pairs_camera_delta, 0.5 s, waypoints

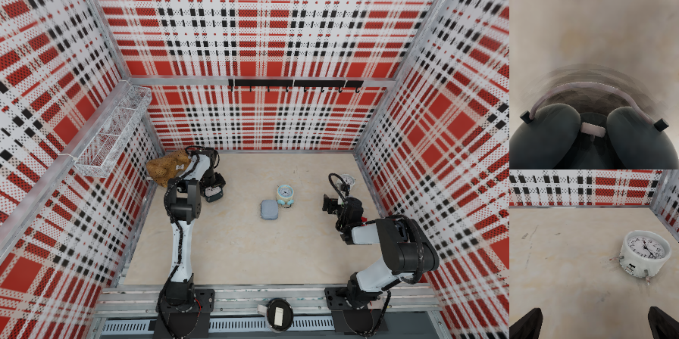R 373 125 959, 6 -48 88, 100 3 -5, 92. L -212 108 1035, -2 66 75, 87 -36 34, 88. Camera 888, 2 -64 -77

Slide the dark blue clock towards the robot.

R: position x=+0 y=+0 z=+0 | L: position x=+0 y=-3 z=-3 rotation rx=+0.9 ry=-0.4 rz=-0.1 grip=-41
